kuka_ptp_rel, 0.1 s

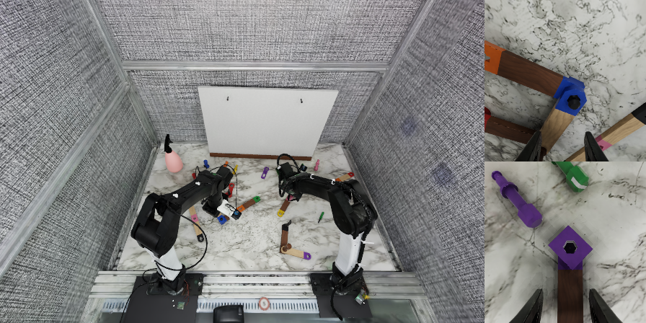R joints 25 112 69 -27 26 54, 409 -200 26, 46 -29 -84, -55 -83 -2, 45. L joints -27 99 68 -59 0 92, 269 166 63, 0 0 -100, -87 50 0, 42. Camera -124 59 886, 64 0 -77, 0 -100 0

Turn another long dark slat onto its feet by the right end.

R: PTP_REL {A1 0.02, A2 0.15, A3 0.15, A4 -0.15, A5 0.10, A6 -0.05}
R: GRIP(43.9)
L: GRIP(40.5)
